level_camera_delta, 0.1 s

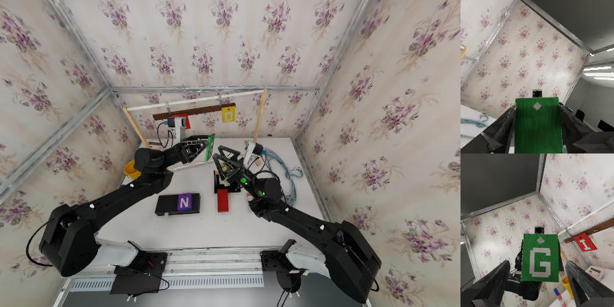R -33 367 311, -71 -56 42, 11 51 85, 83. L -70 341 338, 90 -42 12, -13 -52 -85, 63. Camera 791, 1 77 64, 100 -1 0

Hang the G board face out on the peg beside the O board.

R490500505497500499501 L500500500500500500489
